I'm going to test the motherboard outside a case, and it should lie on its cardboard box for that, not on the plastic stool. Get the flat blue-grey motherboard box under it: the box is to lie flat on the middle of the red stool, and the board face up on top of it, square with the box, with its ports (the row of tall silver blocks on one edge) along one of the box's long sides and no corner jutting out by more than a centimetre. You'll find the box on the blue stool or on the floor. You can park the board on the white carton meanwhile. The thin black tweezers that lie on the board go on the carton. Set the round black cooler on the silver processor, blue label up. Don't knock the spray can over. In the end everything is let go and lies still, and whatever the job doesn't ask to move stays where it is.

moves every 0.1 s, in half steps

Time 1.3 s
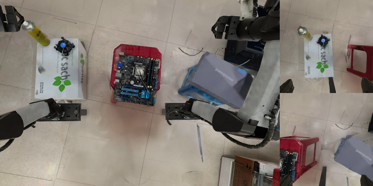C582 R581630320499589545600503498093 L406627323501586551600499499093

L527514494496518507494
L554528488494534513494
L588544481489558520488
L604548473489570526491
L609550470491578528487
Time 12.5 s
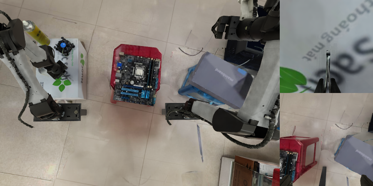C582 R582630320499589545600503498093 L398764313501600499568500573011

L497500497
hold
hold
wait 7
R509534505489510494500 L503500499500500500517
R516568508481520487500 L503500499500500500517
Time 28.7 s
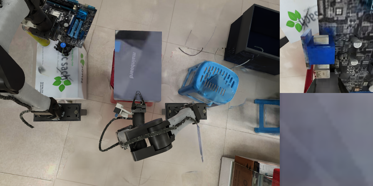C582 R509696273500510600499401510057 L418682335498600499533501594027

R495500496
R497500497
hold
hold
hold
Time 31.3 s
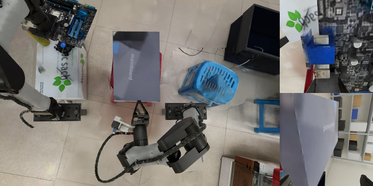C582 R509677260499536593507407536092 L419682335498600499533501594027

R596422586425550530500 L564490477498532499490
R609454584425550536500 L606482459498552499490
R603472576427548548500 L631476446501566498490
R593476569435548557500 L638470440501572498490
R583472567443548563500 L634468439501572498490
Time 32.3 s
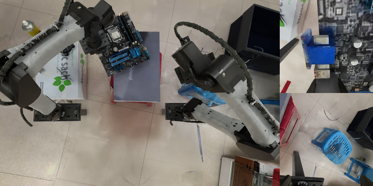C582 R562649295527588540588460527092 L469677316499600502593501537027

R546408610510532564500 L636520452496564501490
R550410622520524566500 L624520457496558501490
R552406635531518565500 L614516462498552499490
R542412628536508556500 L589510472498540499490
R530416619541500547500 L568506478498532499490
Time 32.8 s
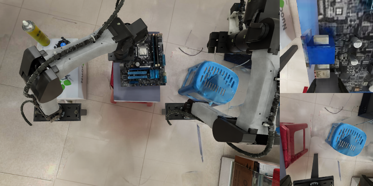C582 R582637310512595530599490492092 L492681308499600502600501501027

R502436589538488531500 L540504488496520501490
R486448567535484520500 L517502493496510501490
R481456553534484511500 L504502495495504503490
R485456552535486507500 L502502494
R489456553536488506500 L503502497
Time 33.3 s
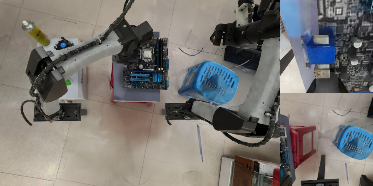C582 R583635313502595531600500493092 L495681307499600502600501495027

R491456554535490503500 L505502497
R493458553535492503500 L505502497
R499464548532494500500 L505502497
R502472539525496500500 L503500497
R505478529520498498500 L501500496
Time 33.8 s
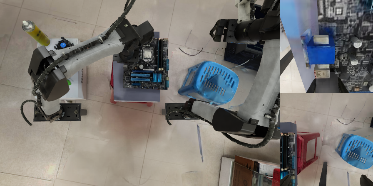C582 R581632318497591541600504498092 L496681307499600501600501495027

R506484521513500498500
R506490515508502496500
R504494508
R503498503
hold
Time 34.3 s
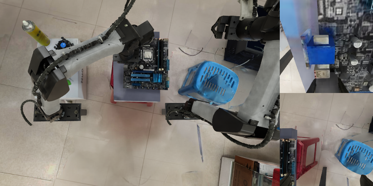C582 R581630320498589546600503499092 L496681307499600500600501495027

R503502497
R503502497
R503502499
hold
hold
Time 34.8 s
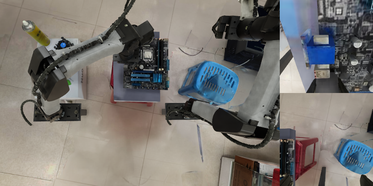C582 R582630320499589546600502497092 L496681307499600500600501495027

hold
R499504497
R499504497
R499504497 L477506501501498496490
L453514501502496494490
L435516500503494491490
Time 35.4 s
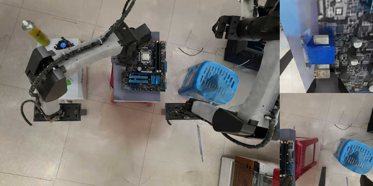C582 R582630320500589546600502497092 L494685306498600499600502495027

L429502506506494487490
L458486513509494486490
L485486512508498488490
L507488511508500490490
L508490507505500491490
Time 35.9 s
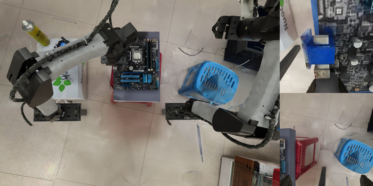C582 R582630320500589545600502497092 L484686306501600500600499498027

L503490503504500493490
L500490500
L500496500501500498490
L502504501
L502514501497500503490
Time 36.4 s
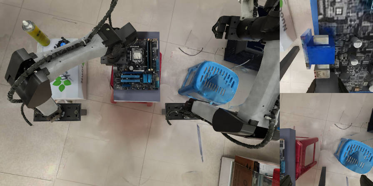C582 R582630320499589545600502497092 L484686306502600501600498498027

L502522501496500505490
L500522500496500505490
L500522500496500505490
L500522500496500505490
L500522500496500505490
L500522500496500505490
L499518502496500505490
L500512500
L499504502
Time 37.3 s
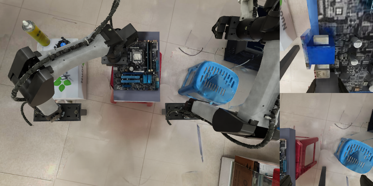C582 R582630320499589545600502497092 L484688306501600499600499498027

L499502502
L499502504
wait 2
L499500502499500502526
L499500502499500502526
L497502501499500502522
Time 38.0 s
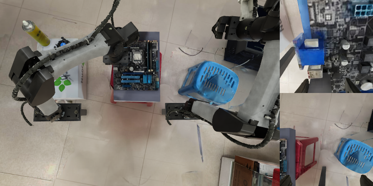C582 R582630320499589545600502497092 L487687307504600500600496498050

L485508493498500506500
L480512489497500509500
L482512490497500509500
L482512492497498508500
L482510492497498508500
L479474499503500497500
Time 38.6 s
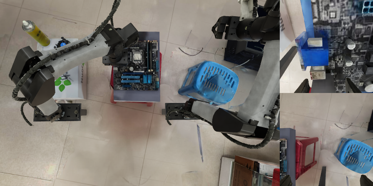C582 R582630320499589545600502497092 L485688306502600499600498498050

L479436508509504484500
L436426527507516471500
L396424546502526463500
L367460557500536462500
L361492557500546468500
